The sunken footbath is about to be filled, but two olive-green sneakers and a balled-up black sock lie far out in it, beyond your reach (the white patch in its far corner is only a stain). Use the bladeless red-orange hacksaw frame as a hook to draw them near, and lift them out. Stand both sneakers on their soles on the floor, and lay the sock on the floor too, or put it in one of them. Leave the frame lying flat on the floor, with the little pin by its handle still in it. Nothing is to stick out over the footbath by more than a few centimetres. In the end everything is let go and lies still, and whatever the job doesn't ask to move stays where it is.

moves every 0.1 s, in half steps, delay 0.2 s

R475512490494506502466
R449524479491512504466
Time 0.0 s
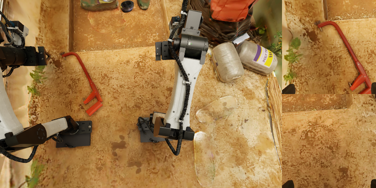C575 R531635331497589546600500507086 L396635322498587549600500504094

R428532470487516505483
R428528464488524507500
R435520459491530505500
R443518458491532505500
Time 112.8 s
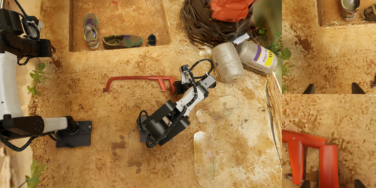C575 R555688317483582555597505523054 L401647339500589546600498504046

R428464524493478503500 L505550580501490504500
R455464517496486500500 L503544563499492503500
R457468521497486497500 L502540566501492502500
R448472527497484497500 L501534568503492503500
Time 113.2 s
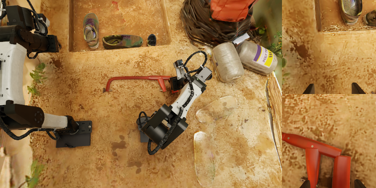C575 R545685321476582551594506534054 L402655347499590544600499506046

R430470540496476495500 L506538581505492502500
R452472532498484494500 L506526571506492504500
R457476534498486494500 L505522573508492503500
R454482535496484495500 L505522578508492503500
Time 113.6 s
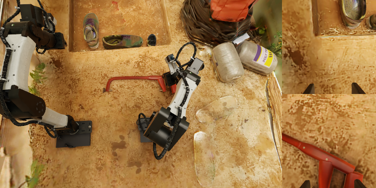C575 R535682326470583548588505547054 L404663355498591542600499507046

R439482547498476494500 L505530590508490503500
R458482540498482494500 L504528571505492502500
R461484543500484494500 L505532569503492503500
R457484549501482491500 L507528572505492502500
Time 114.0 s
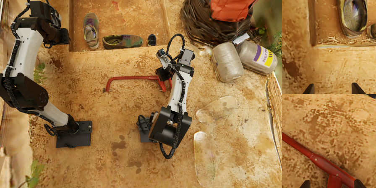C575 R525681331465584542581505558054 L406668365498591542600499509046

R439484558503476490500 L508532587506492504500
R457484549503482492500 L507530568505492502500
R459486550505484492500 L506536566503492503500
R456488553505482492500 L505536569501492504500
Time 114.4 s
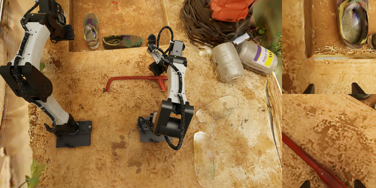C575 R516680337461585537573504568054 L407673374497591542599498510046

R439488564505474492500 L507540585503492503500
R454488552506480493500 L507538562501494504500
R456492552508480493500 L508546555497492503500
R452494553507478491500 L508544559497492503500
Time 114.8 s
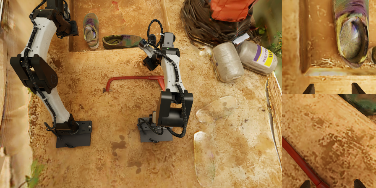C575 R507680344459585532565502576054 L409679385496590543599498512046

R437496563507472491500 L510546575499492503500
R453496550507478491500 L507548546495492504500
R455500545507476491500 L503542514491494504500
R451502549506474489500 L499528492489494504500
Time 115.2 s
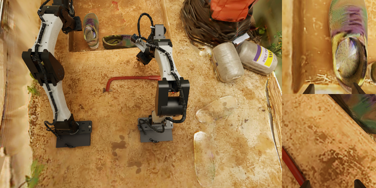C575 R497680351457586528555500584054 L411684396496589545599498514046

R435506560505468490500 L498512494493496505500
R450508541503476490500 L497512497495496504500
R454514531498476490500 L497518497495496504500
R452516532498474490500 L499518496494496502500
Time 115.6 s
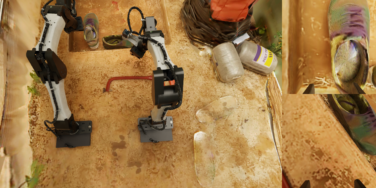C575 R488680360455585527544495590054 L411684396495590544599498514046

R438518544498468488500 L499518496494496502500
R452522525496474489500 L499518496494496502500
R452524521496474489500 L499518496495496504500
R453524523495472487500 L499518496495496504500
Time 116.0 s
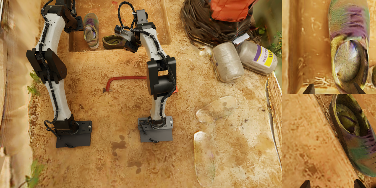C575 R478682368453586522530492595054 L411684396495590544599498515046

R446524532496470489500 L499518496494498502500
R453526523494474490500 L499518496494498502500
R464528507491478488500 L499518496494498502500
R475524501491480488500 L499518496494498502500
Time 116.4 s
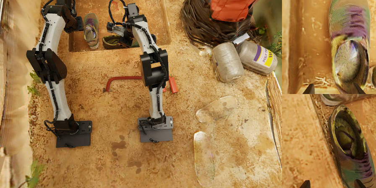C575 R469683375453586519518489598054 L411684396495590544599498515046

R477522501491482488500 L499518496494498502500
R480524497491484488500 L499518496494498502500
R484526493489486489500 L497516497
R488526492489488489500 L499508498
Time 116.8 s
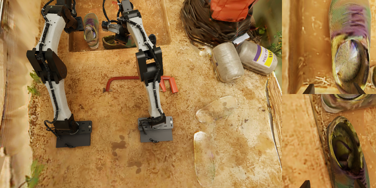C575 R465684378453587517512487599054 L411686395494590542599499516046

R490526491490490491500
R492526490490490491500 L501496502
R490526491490490491500 L501496502
R492524490490490491500 L501496502
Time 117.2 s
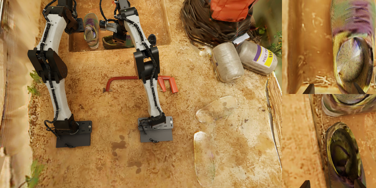C575 R463685380453587514508488599054 L411687395494591541599500516046

R496524484490492491500 L501496502
R501524480490494491500 L501496502
R503524480490496491500 L501496502
R502522482491496493500 L501496502
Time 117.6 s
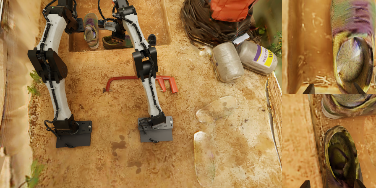C575 R461685381453587513505488599054 L411687395494591541599500516046

R502522482491496493500 L501496502
R502522484491496493500 L501496502
R502522482491496493500
R502522484491496493500
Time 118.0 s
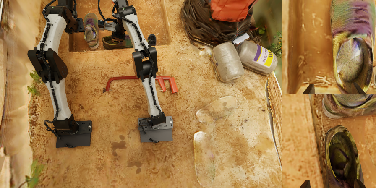C575 R461685381453588513505488599054 L411687395494591541599500516046

R502522484491496493500
R502522484491496493500
R502522484491496493500
R501522487493496492500
R501520487493496492500
R501520487493496492500
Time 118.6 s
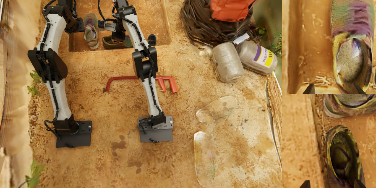C575 R462685380454588512505488599054 L411687395493591541599500516046

R501520487493496492500
R501522487491496493500
R501524487491496493500
R501522487493498494500
R503518486493498494500
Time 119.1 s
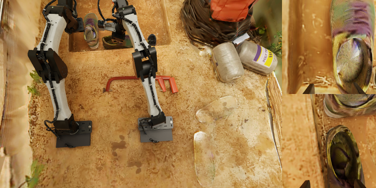C575 R461686380454588512504489599054 L411687395493591541599500516046

R504516488494498496500
R504514488494498496500
R504514488494498496500
R504514488494498496500
R504514488494498496500
R502514489494498496500
R497540493494496496488 L504528511500498500500
R489566498494496496488 L511554522500494500500
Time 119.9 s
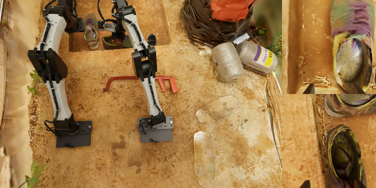C575 R461686380454588511504489599054 L411687395493591541599500516046

R486582501494494496494 L513570529500492500500
R483592507497496497500 L513574534503494501500
R485584512 L509558533506494500500
R489568515 L502538533511496500500
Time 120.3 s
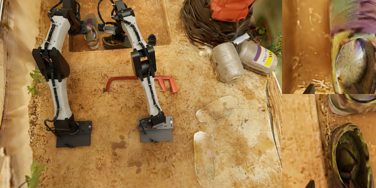C575 R460696379456590506502494600042 L413700396492593536598501519046

R488548520 L499520530513496499500
R490542519 L497520525511498500500
R492542514 L498526518509498501500
R495544508 L498536511
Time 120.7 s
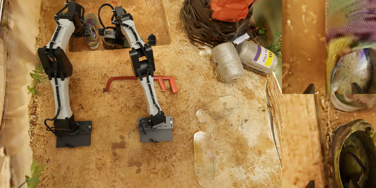C575 R459701380455589507501492600042 L413702400492591540598500520046

R496544506 L498542507
R496542506 L498538507
R494540507 L498536507
R495540504 L500536504
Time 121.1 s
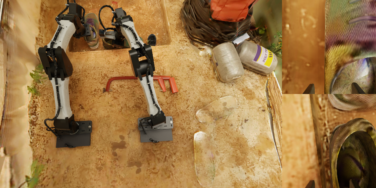C575 R459704381455589508501492600042 L413705401491591541598500520046

R495538504 L499534503
R496534501 L500530500
R497528503 L499526498
R498526501 L500522500
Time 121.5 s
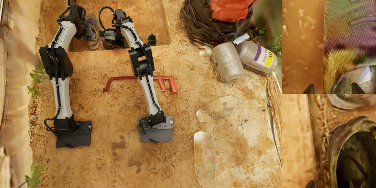C575 R459706381455589508501492600042 L413707401491591541598500520046

R498524501 L500520500
R498524501 L500520500
R498522501 L500520500
R498522501 L499520498
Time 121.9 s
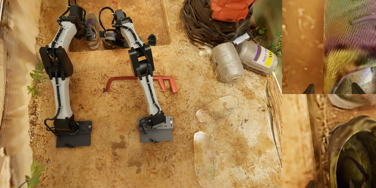C575 R458707381455589508501492600042 L413708402491591541598500521046

R498522501 L500518500
R498522501 L499518498
R498522501 L499518498
R498522501 L499518498
R498520501 L499518498
R500516500 L499518498
R500508500 L499518498
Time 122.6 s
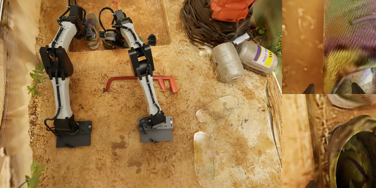C575 R458708382456589508501492600042 L413708402491591541598500521046

L499514498
L501506502
hold
hold
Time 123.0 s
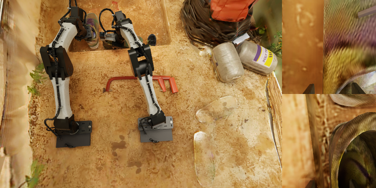C575 R458709381456589507501492600042 L413710401491591541598500521046

hold
hold
hold
R500502500500498500460 L500500500499500498460
R500502500500498500460 L500500500497500499460
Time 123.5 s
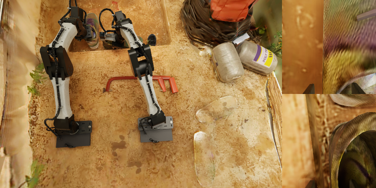C575 R458709381456589507501492600042 L413710401491591541598500521046

R500502500500498500481 L500500500497500499476
R501502497497500499491 L504500499497502499489
R501502497497500499491 L504500499497502499490
R501502497497500499491 L504500499497502499490
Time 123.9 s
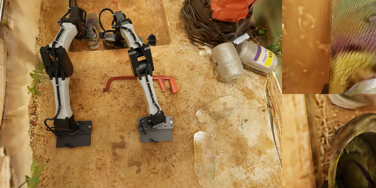C575 R458709382456589508501491600010 L413710402490590542598500522011

hold
hold
hold
hold
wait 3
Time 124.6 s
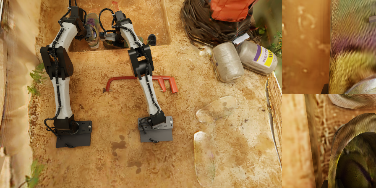C575 R458709382456589508501492600010 L413710402490591541598501522011

R500466517508500503491 L503456497504502499490
R498430533516500507491 L503412497506502500490
R498392539521500511491 L502372495510502498490
R500354539527500515491 L500332496514502499490
